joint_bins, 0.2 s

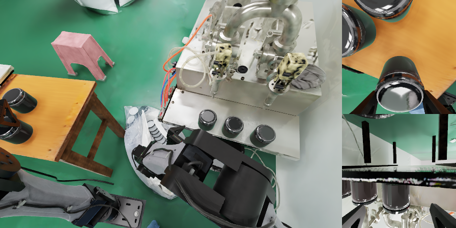R joints 66 126 69 -50 69 -70, 270 -2 27, 81 -48 -35, 52 85 2, 91. L joints 60 98 106 -93 1 36, 152 501 232, 4 7 -100, 41 -91 -5, 62. Camera 51 -1 582, 47 15 -87, 16 -98 -8

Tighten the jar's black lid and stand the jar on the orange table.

128 128 129 127 127 129 255 128 130 128 127 128 127 128
